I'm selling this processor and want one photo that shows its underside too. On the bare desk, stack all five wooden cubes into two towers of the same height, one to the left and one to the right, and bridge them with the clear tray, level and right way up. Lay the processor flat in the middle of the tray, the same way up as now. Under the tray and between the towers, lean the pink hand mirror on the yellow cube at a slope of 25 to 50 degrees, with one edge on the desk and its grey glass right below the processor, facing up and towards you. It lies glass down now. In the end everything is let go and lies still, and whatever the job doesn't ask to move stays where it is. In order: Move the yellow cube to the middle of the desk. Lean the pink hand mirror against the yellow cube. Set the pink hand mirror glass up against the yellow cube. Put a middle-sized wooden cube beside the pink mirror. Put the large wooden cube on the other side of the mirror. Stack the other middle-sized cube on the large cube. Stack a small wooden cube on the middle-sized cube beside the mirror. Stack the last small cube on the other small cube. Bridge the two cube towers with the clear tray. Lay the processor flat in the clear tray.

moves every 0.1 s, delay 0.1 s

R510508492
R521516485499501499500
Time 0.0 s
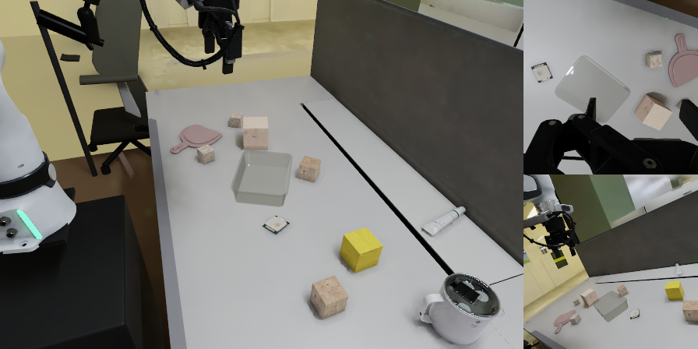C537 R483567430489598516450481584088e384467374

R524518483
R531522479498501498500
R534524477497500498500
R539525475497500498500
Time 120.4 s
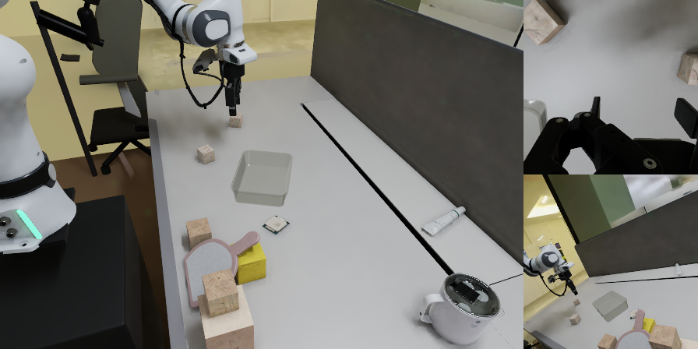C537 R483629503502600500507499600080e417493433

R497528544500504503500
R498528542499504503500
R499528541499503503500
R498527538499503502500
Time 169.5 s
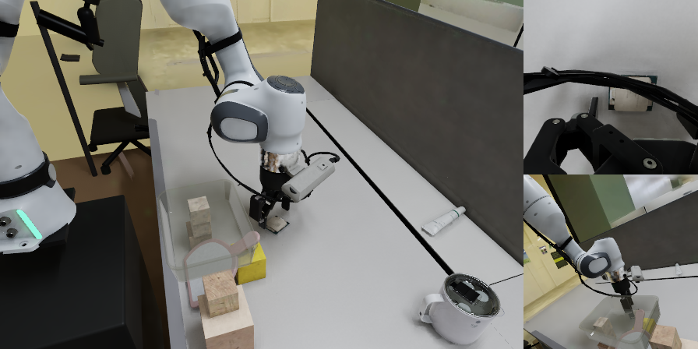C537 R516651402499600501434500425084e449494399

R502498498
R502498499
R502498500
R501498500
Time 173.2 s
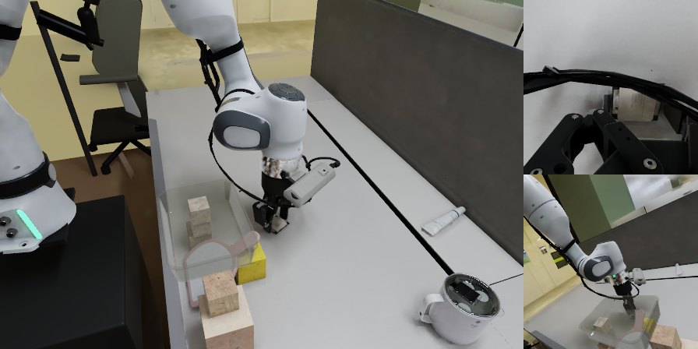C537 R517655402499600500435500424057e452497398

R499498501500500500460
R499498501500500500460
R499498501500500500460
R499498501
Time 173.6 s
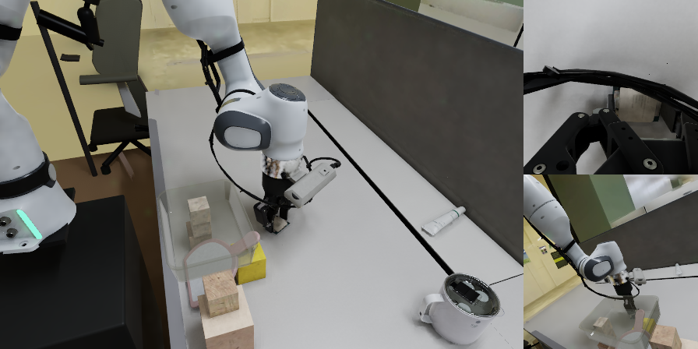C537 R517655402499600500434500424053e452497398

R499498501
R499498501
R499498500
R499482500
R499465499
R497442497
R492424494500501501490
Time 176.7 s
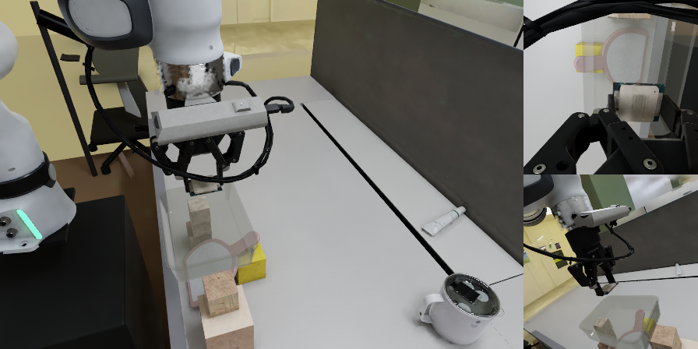C537 R484594362499600503406500466053e384467369

R499540493
R500541494
R501539495
R501535495
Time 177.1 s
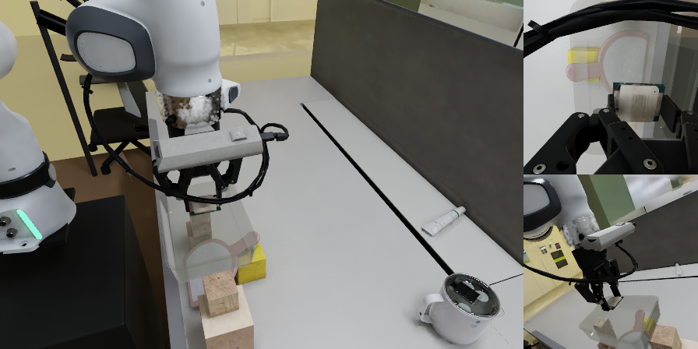C537 R483605361500600501405500468053e392467371

R501529495
R501520495
R500517496
R500514496
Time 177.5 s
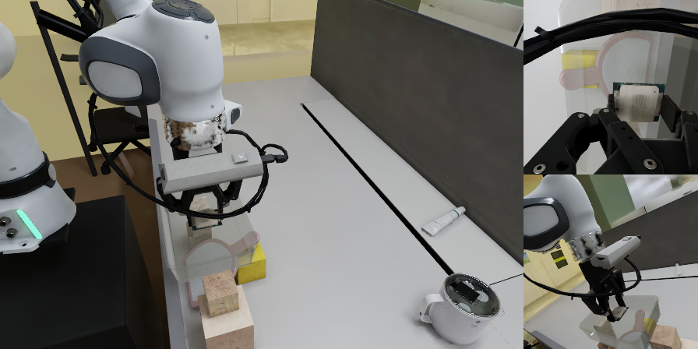C537 R483613361499600501405499468053e400467372

R500513496
R500514496
R500514497
R500514497
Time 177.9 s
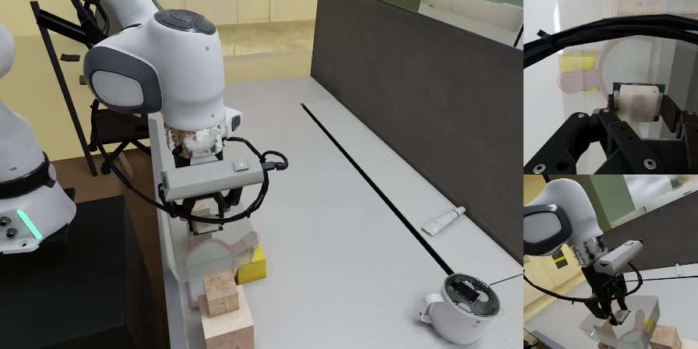C537 R484616361499600501405499468053e404467373

R499513497
R499510496
R499506496
R499504496
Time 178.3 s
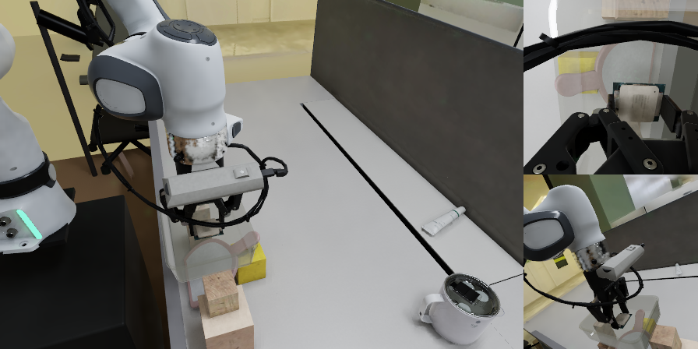C537 R483618361499600501405499468053e407468374

R500503496
R500502496
R500502497
R499502499
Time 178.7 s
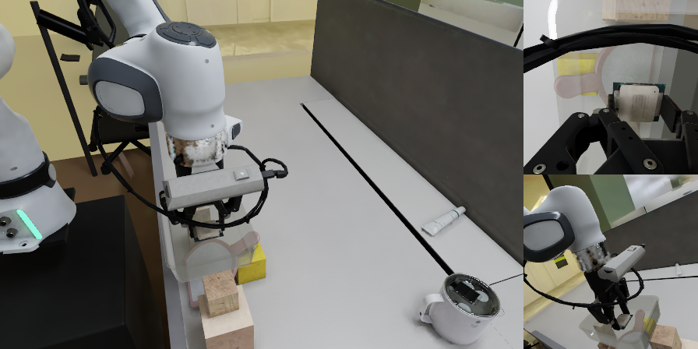C537 R484619360499600501406499467053e408468374

hold
hold
hold
hold
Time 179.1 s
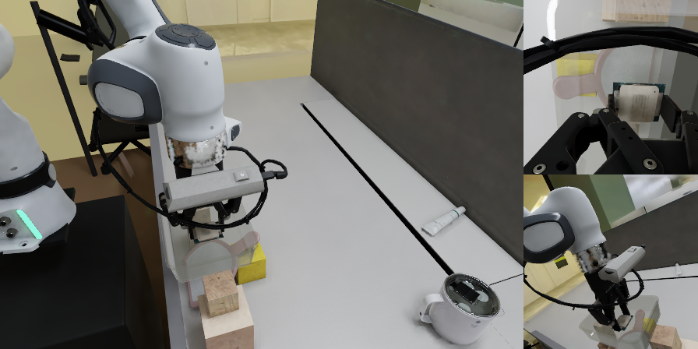C537 R483619360499600501406499466053e408468374

hold
R500503500
R500506500
R500506500
R500505499
R500503499
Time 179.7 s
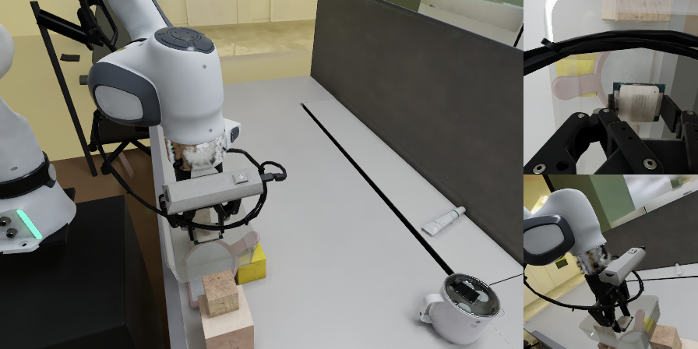C537 R483620360499600501406500466053e409468375

hold
R501500500500500500518
R501500500500500500518
R501500500500500500518
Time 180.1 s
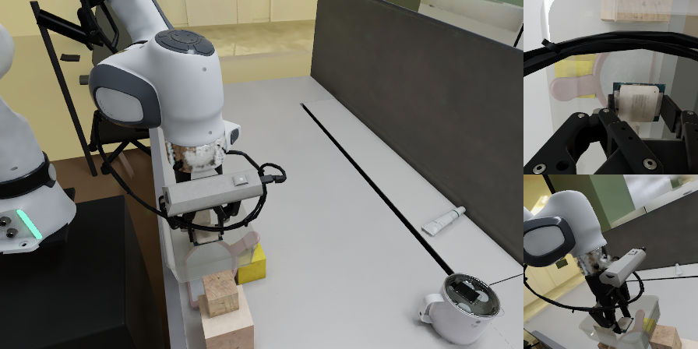C537 R483621360499600501406500466055e410469375

R501500500500500500512
hold
hold
hold
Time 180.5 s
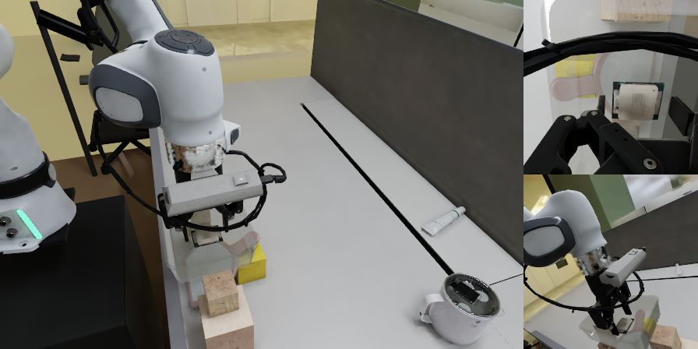C537 R483621360499600501406500466070e409468375

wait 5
R501489500
R501478500
R500459500
R497443500
R495431499
R493425498
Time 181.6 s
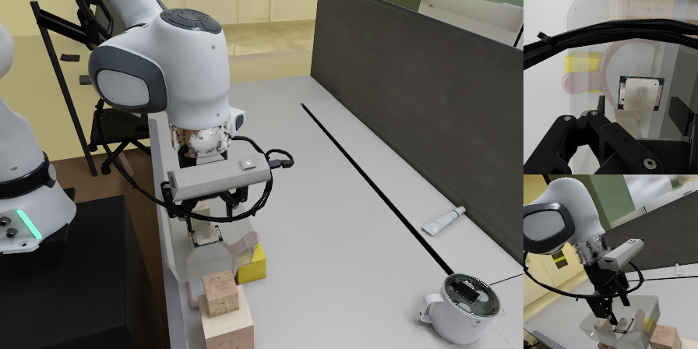C537 R486613360499600501407499464070e402468373

R491430498
R490438498499503500500
R490458497498503500500
R490476495497502501500
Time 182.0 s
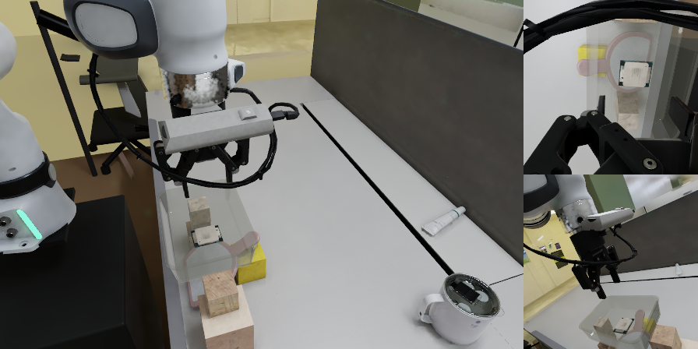C537 R486594361500600503407502465070e386467369

R490489494497502502500
R490495493496502502500
R491497493496503502500
R491497493496503502500
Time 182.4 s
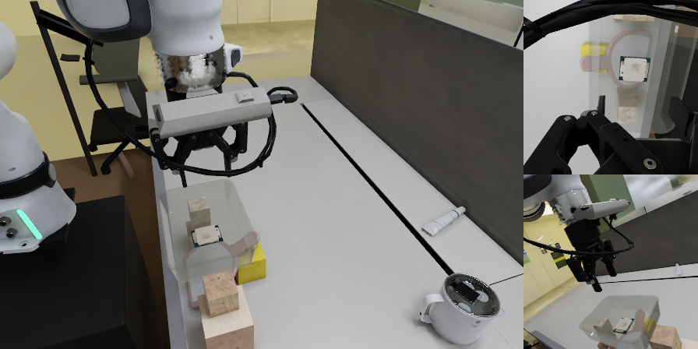C537 R486590361501600503407502465070e381467369

R492497495497502502500
R494497497
R497497499
R498499500
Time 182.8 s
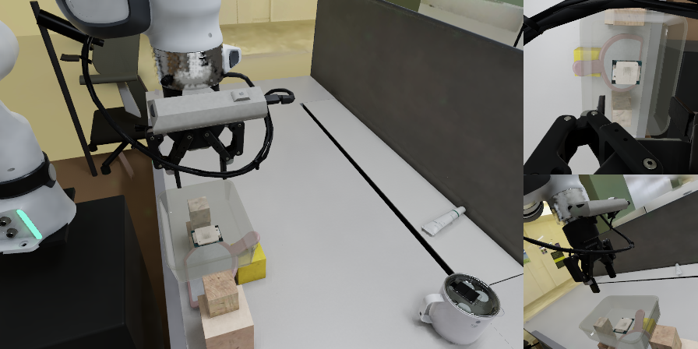C537 R484590360499600500406499466070e380467369

hold
hold
hold
hold
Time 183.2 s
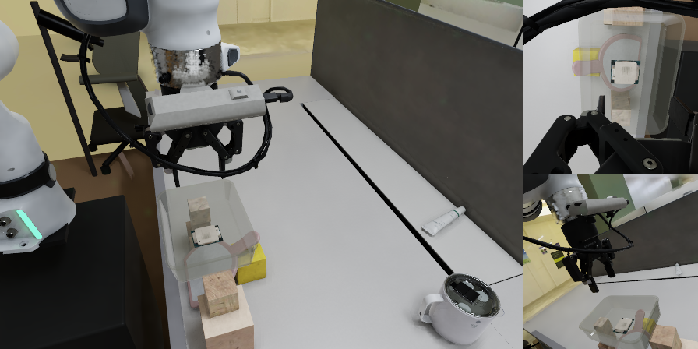C537 R483589360499600500406499467070e380468369

hold
hold
hold
hold
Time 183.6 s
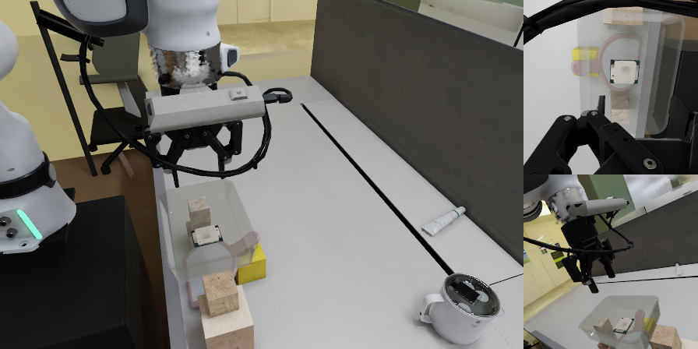C537 R483590360499600500406499467070e380468369

hold
hold
hold
hold
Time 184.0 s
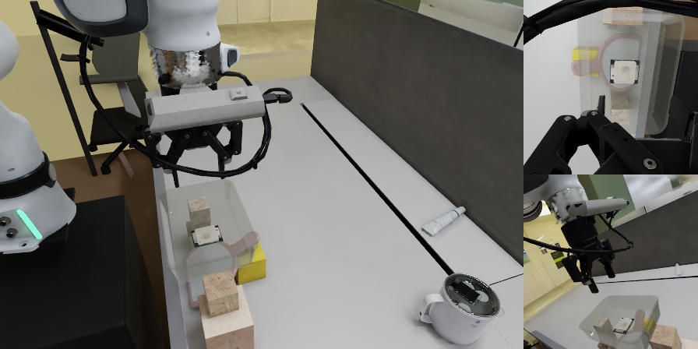C537 R483590360499600500406499467070e380468369

hold
hold
hold
hold
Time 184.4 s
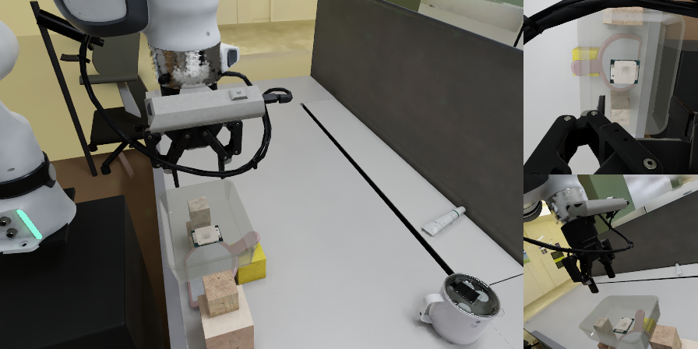C537 R483590360499600500406499467070e380468369

done
